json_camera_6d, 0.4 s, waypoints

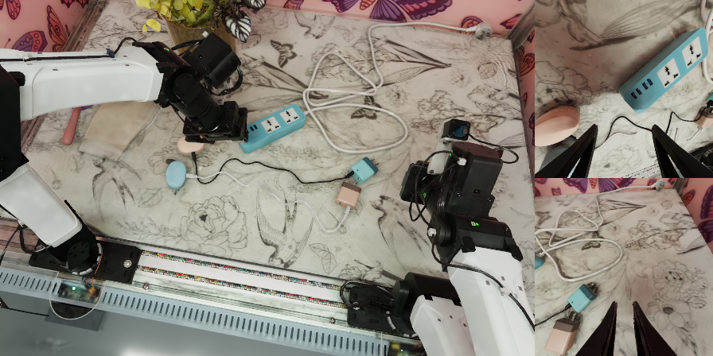R 295 -15 679, 15 -38 91, 98 21 -8, 24. L -82 -83 747, 29 33 90, 95 1 -31, 73. Camera 700, 0 -43 -90
{"right": {"position": [0.295, -0.015, 0.679], "rotation": [0.159, -0.901, -0.404, 0.975, 0.207, -0.079], "gripper": 0.024}, "left": {"position": [-0.082, -0.083, 0.747], "rotation": [0.110, -0.945, 0.307, 0.949, 0.008, -0.314], "gripper": 0.073}}

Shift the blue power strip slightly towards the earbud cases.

{"right": {"position": [0.362, -0.026, 0.662], "rotation": [0.262, -0.858, -0.442, 0.916, 0.365, -0.166], "gripper": 0.025}, "left": {"position": [-0.053, -0.105, 0.750], "rotation": [0.334, -0.933, 0.131, 0.881, 0.260, -0.395], "gripper": 0.074}}
